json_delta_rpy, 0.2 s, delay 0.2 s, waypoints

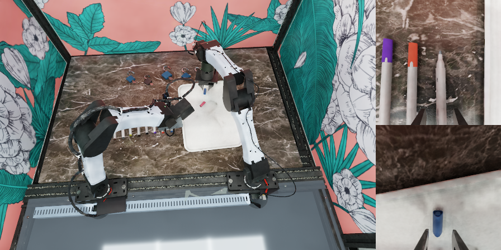R 457 -158 35, -2 0 -100, -20 -98 1, 25. L 281 24 37, 50 8 -86, 13 -99 -1, 29. Camera -193 -45 888, 47 -1 -88, -6 -100 -2

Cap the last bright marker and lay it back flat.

{"right": {"position": {"x": 0.6, "y": 1.1, "z": -10.1}, "rotation": {"roll": 0.3, "pitch": -0.7, "yaw": 0.6}, "grip": 0.29}, "left": {"position": {"x": 7.7, "y": -1.3, "z": -18.7}, "rotation": {"roll": -0.2, "pitch": 0.4, "yaw": -1.3}, "grip": 0.33}}
